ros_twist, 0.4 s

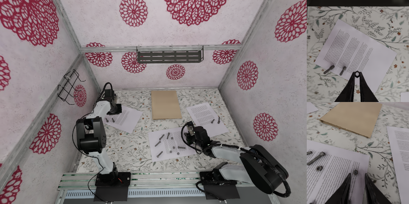R 274 -172 38, 70 28 -66, 39 -92 3, 32. L 423 334 104, 40 -1 -92, 11 -99 5, 12. Camera -125 61 880, 63 0 -77, -1 -100 -1

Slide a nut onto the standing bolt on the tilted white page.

right_twist: {linear: {x: 0.001, y: -0.001, z: -0.001}, angular: {x: -0.01, y: 0.00, z: -0.02}}
right_gripper: {position: 0.033}
left_twist: {linear: {x: -0.001, y: 0.077, z: -0.037}, angular: {x: 0.02, y: 0.07, z: 0.16}}
left_gripper: {position: 0.000}
